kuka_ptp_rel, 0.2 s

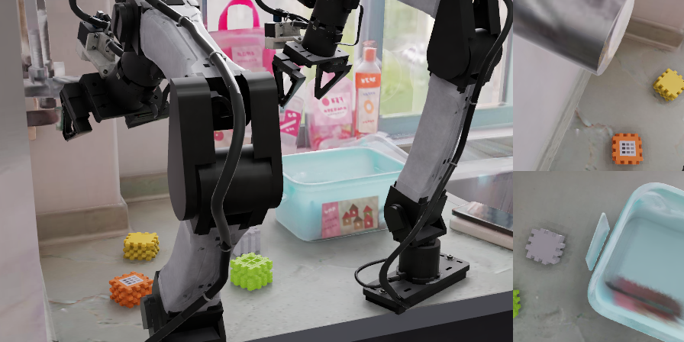R joints -2 74 88 -82 -2 -4, 259 -234 270, 37 2 -93, 5 -100 -1, 92. L joints -23 51 66 -58 -15 -14, 246 175 291, 76 -3 -65, -4 -100 0, 92. Camera -646 738 558, 69 -66 -30, -69 -72 0

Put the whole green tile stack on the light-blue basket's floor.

R: PTP_REL {A1 4.28, A2 -0.92, A3 -3.21, A4 0.88, A5 1.41, A6 3.48}
L: PTP_REL {A1 0.27, A2 -0.43, A3 0.74, A4 -1.98, A5 1.25, A6 -0.33}
